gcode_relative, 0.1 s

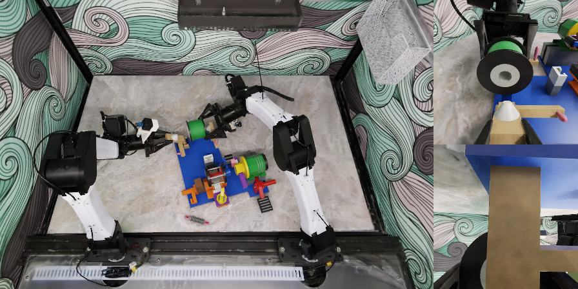R 414 39 92, -23 84 -48, -96 -29 -5, 83. L 372 169 87, 28 -94 -22, -96 -29 0, 30. Camera -90 0 890, 48 -1 -88, 0 -100 1

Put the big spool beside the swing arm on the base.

T1 G91 G1 X-1.3 Y-0.5 Z-1.7 A-0.4 B0.2 C-0.1 S42.3
T2 G91 G1 X0.0 Y0.0 Z0.0 A0.0 B0.0 C0.0 S0.5
